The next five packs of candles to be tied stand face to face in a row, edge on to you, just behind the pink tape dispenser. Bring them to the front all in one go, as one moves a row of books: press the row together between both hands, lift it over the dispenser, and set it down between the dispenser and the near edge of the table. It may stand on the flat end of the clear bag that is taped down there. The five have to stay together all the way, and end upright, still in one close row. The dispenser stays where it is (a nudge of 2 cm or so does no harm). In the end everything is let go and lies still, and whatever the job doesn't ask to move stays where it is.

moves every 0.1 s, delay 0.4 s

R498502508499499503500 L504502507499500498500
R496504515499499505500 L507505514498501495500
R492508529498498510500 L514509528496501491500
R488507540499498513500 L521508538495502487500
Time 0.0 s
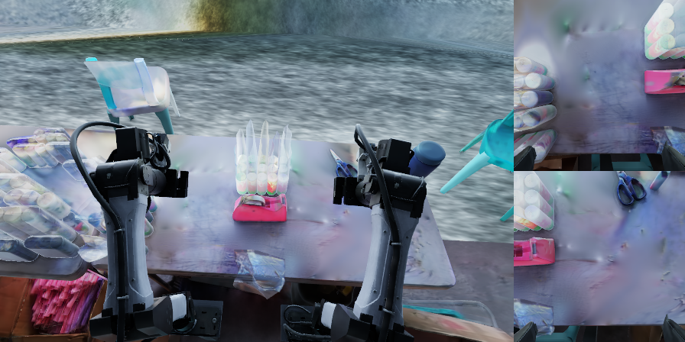C556 R560660342502588548600501494092 L439659348506587550600497494092

R483509554499497519500 L529510551495502482500
R477512563498496523500 L535513558494503478500
R473517567498495526500 L540518561493503475500
R470519566498495527500 L543519562493503474500
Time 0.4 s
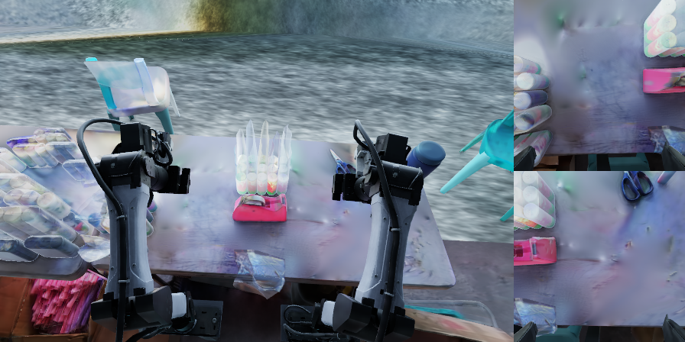C556 R560664347498590543600505494092 L440663353510589544600492494092

R468521563498495527500 L544522560493503473500
R466523561498495528500 L545523558493502473500
R464529556497495528500 L545528553493502473500
R464533552496495529500 L546532549492503473500
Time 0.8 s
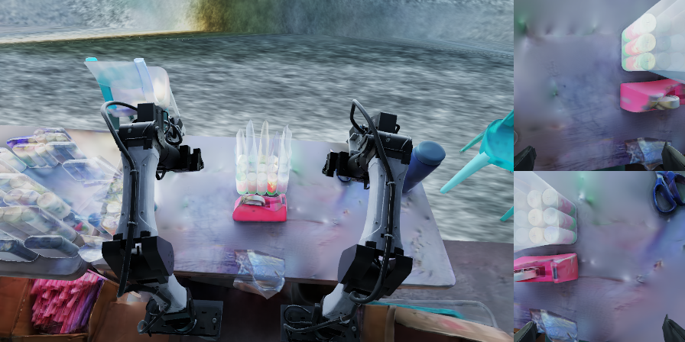C556 R556674369475590535596528496092 L448673374530590532595470494092

R465534542496495527500 L543534539493503474500
R467533534497496525500 L539533531493503476500
R471526523499496522500 L533527520495502479500
R474521518501497519500 L529522515497502481500
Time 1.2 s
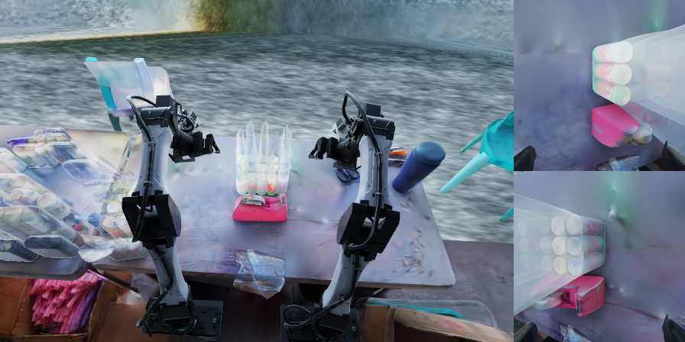C556 R548687388452583528586551497092 L458687393552582523585447497092

R478514511501497516500 L524516507497502484500
R480514505499497514500 L520517500495502487500
R484512502498498510500 L515514499496501490500
R488509501498499507500 L512508499497501493500
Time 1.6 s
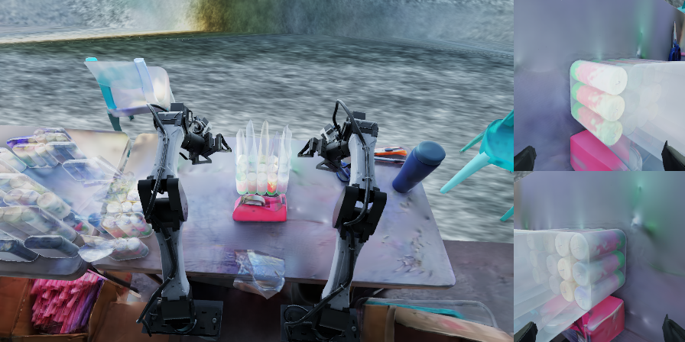C556 R541700397436573522575567497092 L466700402567572518574432499092

R490505500498499506500 L510503499498501495500
R491503500499499505500 L509501500498501496500
R491503501499499504500 L508502500498501496500
R492504500498499504500 L508502500499501496500
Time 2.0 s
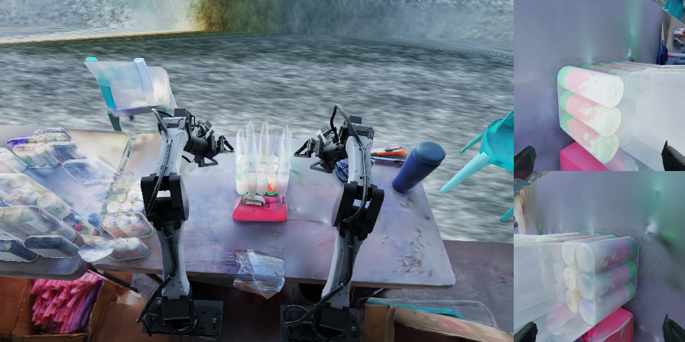C556 R539703398430568522569572497092 L469704402572567516568427501092

R493503500499499503500 L507500501499501497500
R496503501 L505498501
L502499502
L500498501
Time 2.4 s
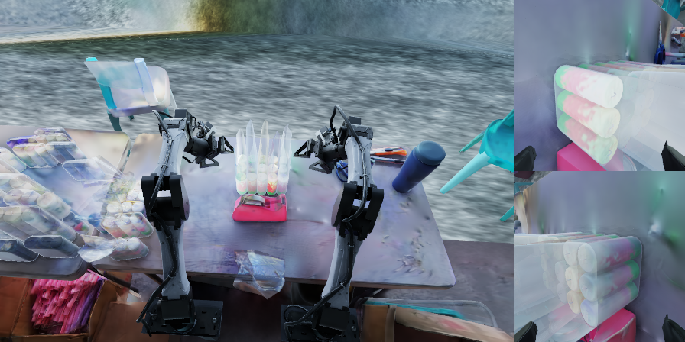C556 R538703398428567521568574498092 L470705402574566514566425502092

L499497501
L499497501
L499498500
hold
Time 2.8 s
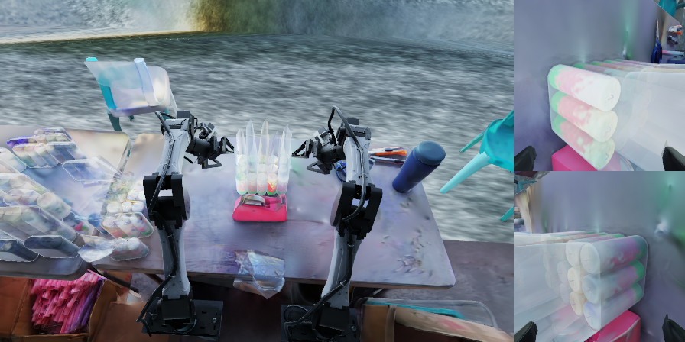C556 R537704398427565520566575497092 L471705402575564513565424502092

hold
hold
R499505501500500501500 L499505500501500499500
R498510501500501502500 L499511500501500498500
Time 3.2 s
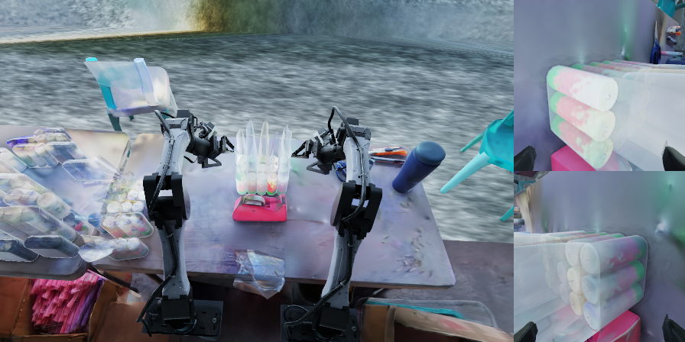C556 R536704398427565520566575497092 L471705402575564514565424501092

R494521500500501505500 L501522499500500496500
R491528497498502507500 L502527497499500494500
R483522496499502508500 L510525495499500493500
R475513496499502508500 L518521493498500492500
R472498496499501508500 L522512491497500492500
R472485496500502507500 L526502490498500493500
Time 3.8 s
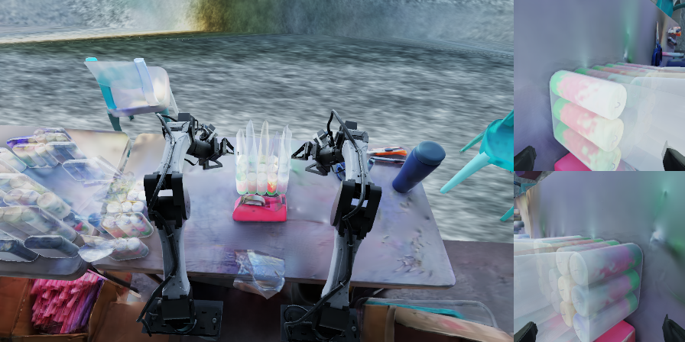C556 R536710400426563522565576498092 L472709403577562514563422500092

R478483497501501504500 L523494491499500494500
R482482496501501503500 L517489492499500495500
R490482497 L509486494
R496481497 L506486496
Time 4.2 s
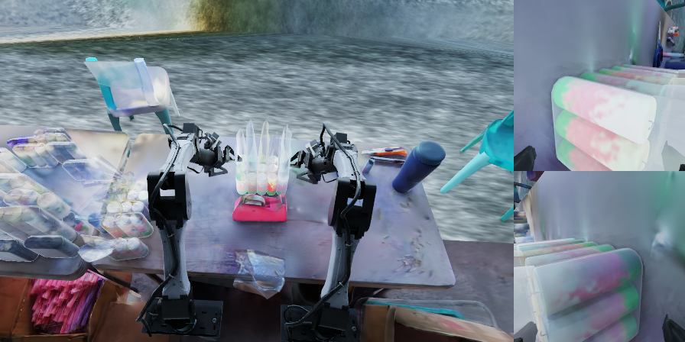C556 R528720400421556522557582496092 L477719403581557514557418500092

R499481497 L503485497
R499481498 L503485497503500500500
R499481498503500499500 L503486497503500500500
R499481498503500499500 L503485497503500500500
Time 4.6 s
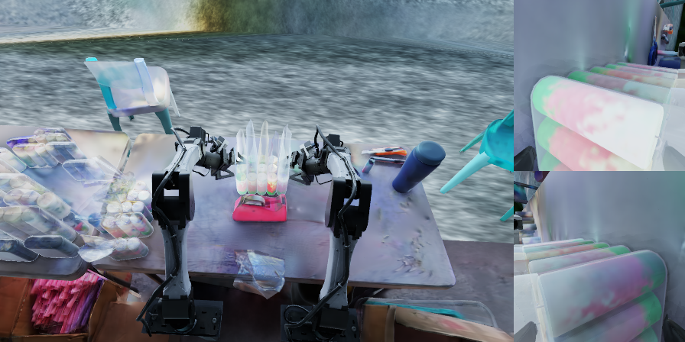C556 R524721399419554522555584494092 L481720402583554513554416503092

R499483499503500499500 L502487499503500500500
R500488499 L500492500
R501496499 L499498500
R501502499 L499502499
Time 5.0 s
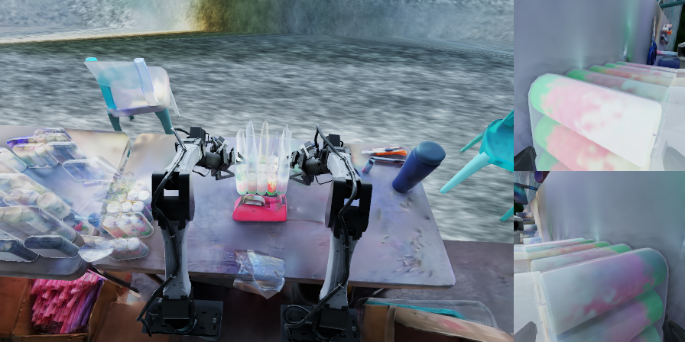C556 R524719399419554522555584494092 L481719401583554513554416503092

R501503499 L499502500
R501503499
R501502500
R501502500
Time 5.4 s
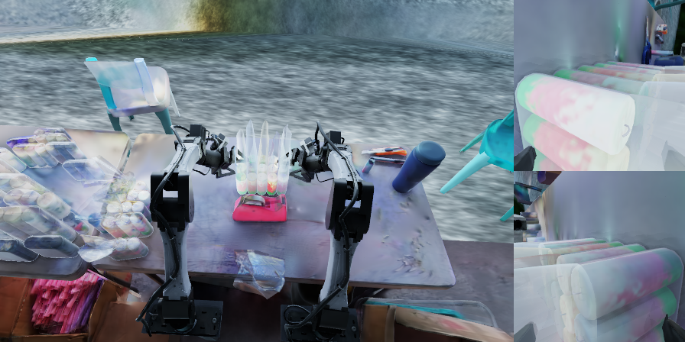C556 R524715399419554524555584497092 L482716401583553514554416501092

hold
hold
R501501501500500500477 L499501501500500500479
R501501501500500500477 L499501501500500500479
R501501501500500500489 L499500501501500500490
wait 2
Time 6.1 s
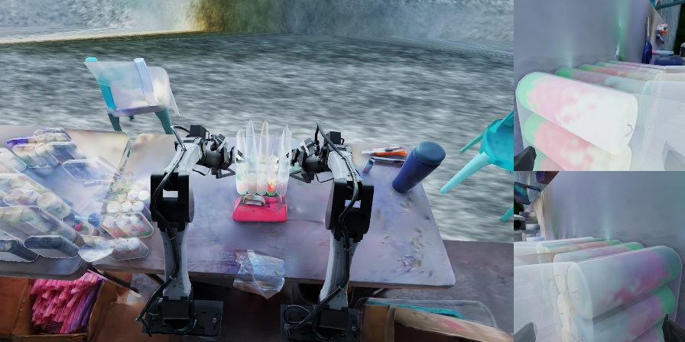C556 R524716399419554524555583496080 L482716401583553514554416501081

hold
hold
hold
hold
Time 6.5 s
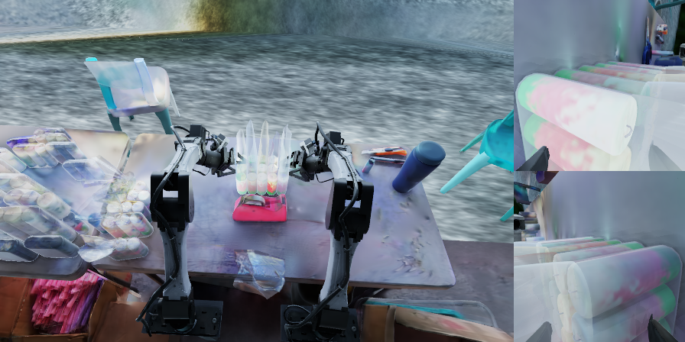C556 R524716398419554523555583496070 L482716401583553514554416501072

hold
R491499500501499502500 L509498497500502498500
R482497499501498504500 L518495494499503496500
R469492494500494508500 L529489487498506492500
R458487486498491513500 L539484481496509488500
R447481481497487518495 L550478473495513484495
R432475475497483523495 L564471466494517478495
R428471474498482525494 L568467463494518476494
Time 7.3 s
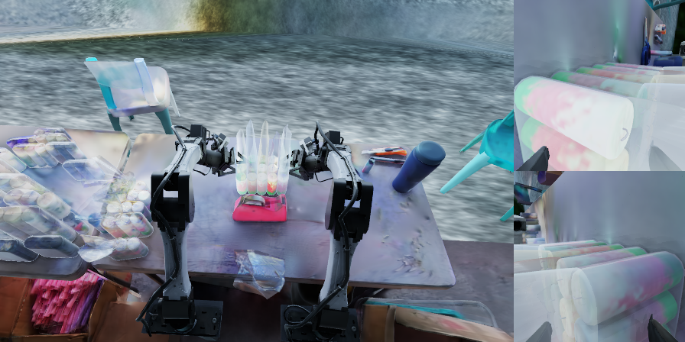C556 R523715400419554525555584498070 L483716401584553515553415499072

R424467472498481527494 L572464460493519474494
R424465472498481528494 L571461460494520473494
R424463472499480529494 L572459461494520473494
R423453473501479531494 L573449462496521471494
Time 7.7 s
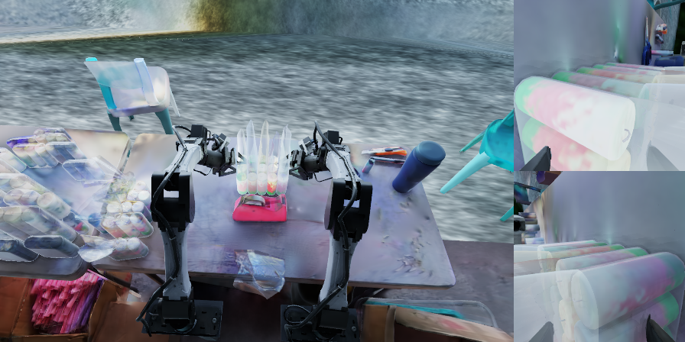C556 R523716400420554524556583498066 L483717401583553515554416499068

R422443474503479532494 L574439462498522469494
R421428474506478534494 L575425462500522467495
R420414474507477535494 L575411463502523465495
R419401472508476536494 L574399461502523466507
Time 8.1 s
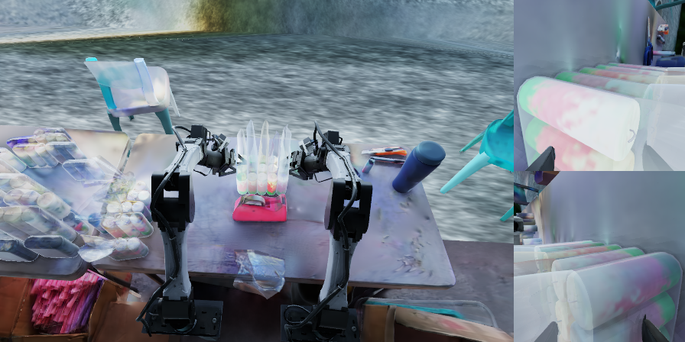C556 R523716400421556525557582497059 L483717401583554515554416499062

R420389473509477536495 L574387461503523465500
R420378476512477536495 L574373463506522465500
R420369476513477536507 L574361463508521464500
R420364476513478536500 L573357461507521464500
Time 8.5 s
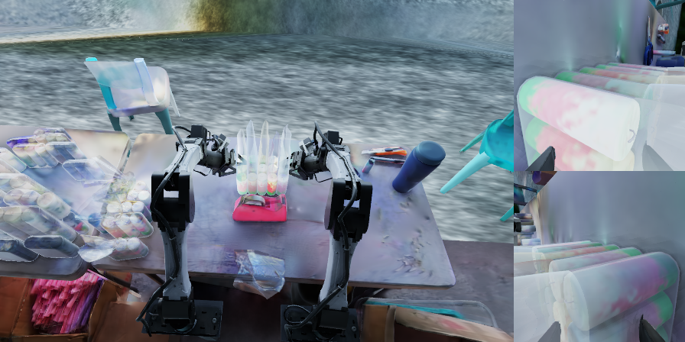C556 R523716398421557522557582494056 L483717400583554512554416503062

R421365475513478536500 L573358461507521464500
R421362470513478535500 L571361458506521464500
R421360467514478535500 L569365456505520464500
R422366458515478535500 L564369446506520464500
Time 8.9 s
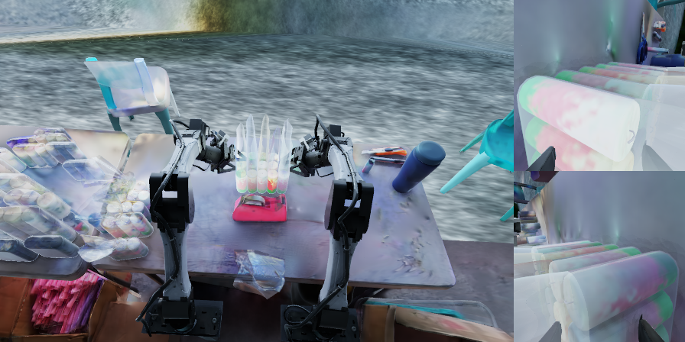C556 R523706399420557521557582492055 L482705400582555512555417505061

R422372449515478536500 L559375437506519464500
R424388439513479536500 L555390428505518465500
R426394433514480536500 L551398423506518464500
R428404426512480535500 L549410418504518465500
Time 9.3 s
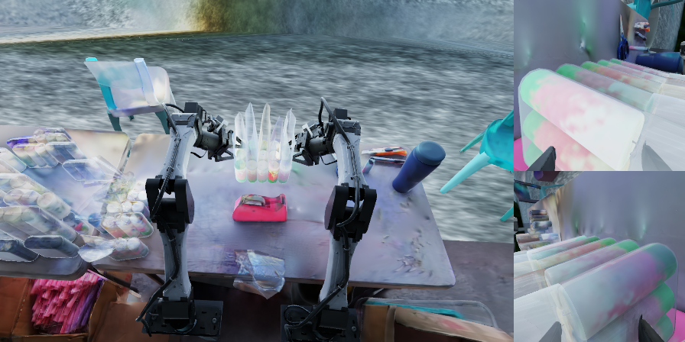C556 R523687397421557521557582493055 L482687398583555513555416503061

R431414425510480535500 L546421419502518465500
R434423424509481535500 L544430419501518465500
R436427424509481536500 L542433420501518465500
R439426423509482536500 L539433419502517465500
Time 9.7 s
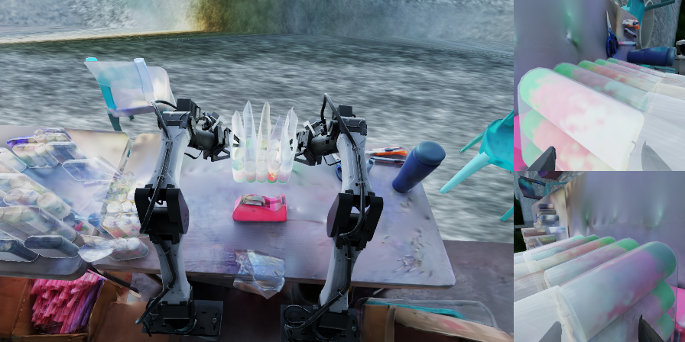C556 R522678386420556521557582497055 L481677387582554517555416500061

R441426424510483536500 L537432420503516465500
R444426424510483536500 L535433422504515465500
R446428424509484536500 L533435424503515465500
R448432426508484536500 L532438427503515465500
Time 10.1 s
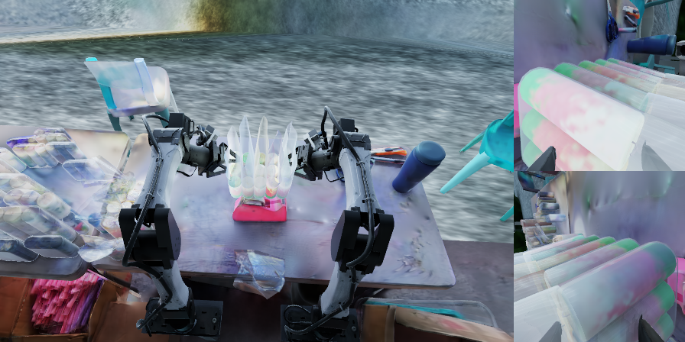C556 R520678370420557519557582496055 L479677370582554517555416503061

R450435425507485536500 L530441429503514465500
R452443429507485536500 L529449434503513465500
R454451432507485536500 L527457437503512465500
R456468446506486537500 L529473452502512465500
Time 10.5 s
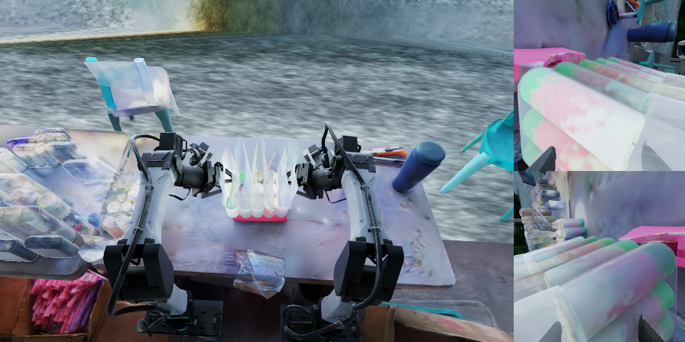C556 R518676356420556520557582498055 L477675355582554519555416503061

R457481459505486537500 L530486465501512465500
R459491471503486537500 L532494478500512465500
R459494476501486538500 L533497483498511464500
R459492479503486538500 L533495486499510464500
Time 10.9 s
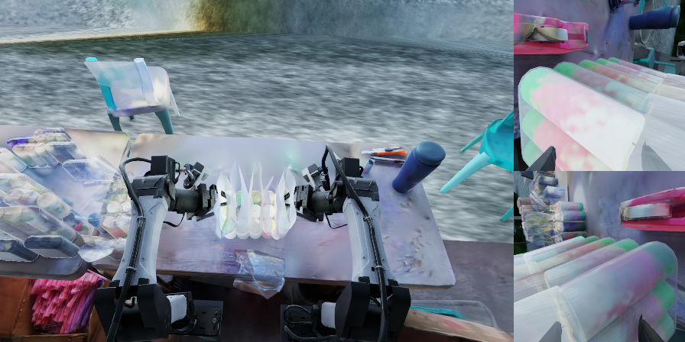C556 R517680338420557520558582499055 L476679337582554520555416502061

R459491479502486538500 L533494485498511464500
R459488478501486538500 L533489484496511464500
R459484478501486538500 L533486484496511464500
R459475479501486538500 L533477485497510464500
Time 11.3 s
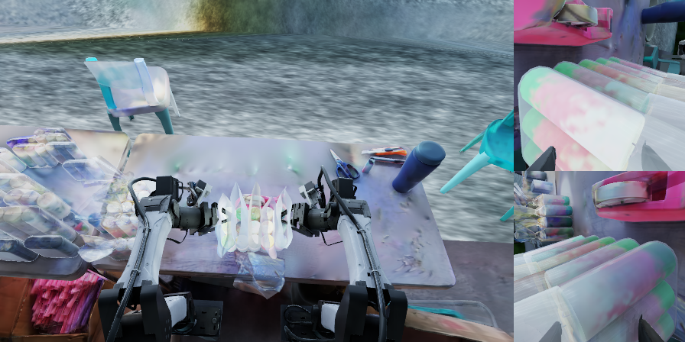C556 R517694336420557521558581500055 L476694336582554520555416500061

R459469479500486538500 L533472485496510464500
R459464479501486538500 L533466485496510464500
R460462480501487538500 L533464486497510464500
R460460480502487538500 L533462485497511464500
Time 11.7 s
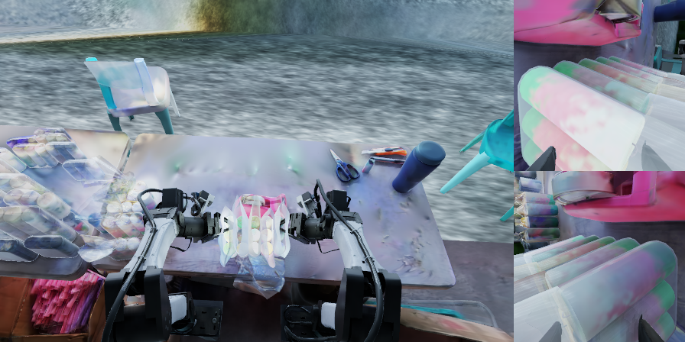C556 R517710336420557521558581500055 L476709335582554520555416500061

R460461478500487538500 L534463483496512465500
R461463476498487535500 L533465481495512467500
R463465474496487533500 L533466480494511469500
R465470474495488529500 L531471480494510473500
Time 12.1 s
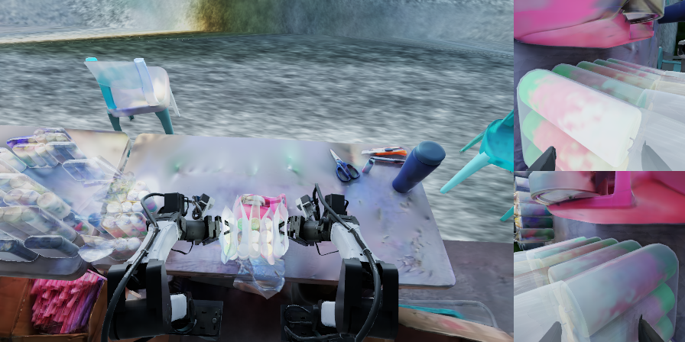C556 R517713337420556523557582502055 L475713336582553521554416499061

R467476476495490526500 L528477481493509476500
R472481480496492522500 L524482485494507481500
R477487482496493517500 L519488488494506485500
R481491485497495514514 L515492490495504489514
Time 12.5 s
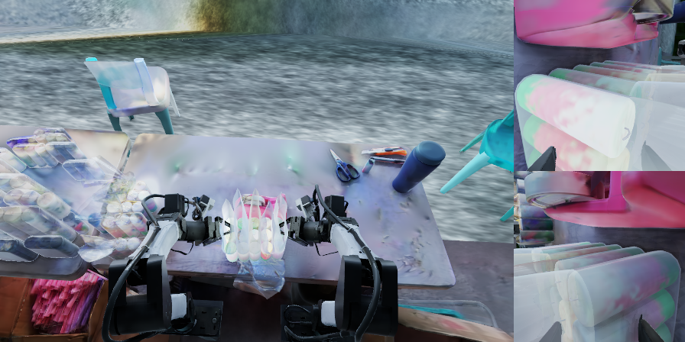C556 R517715337420555522557582501055 L475715336583553520554416501061

R486495488497497510510 L511496493495503493505
R490498490497498506511 L507499496496501496505
R495502492497500501506 L503500499496500500500
R501499493497500501511 L498496500497500500510
